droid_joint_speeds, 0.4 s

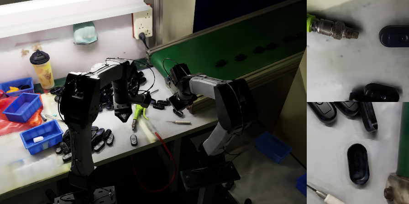R joints 10 72 44 -34 9 -13, 299 -204 97, 50 -7 -87, 29 -93 24, 17. L joints -33 104 85 -69 0 61, 286 40 108, 3 -2 -100, -100 8 -3, 56. Camera -576 127 935, 73 -18 -66, -24 -97 0

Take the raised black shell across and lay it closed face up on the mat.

[0.00, 0.00, 0.01, 0.00, 0.00, 0.00, 0.81, 0.00, -0.01, -0.02, 0.02, 0.00, 0.00, 0.43]
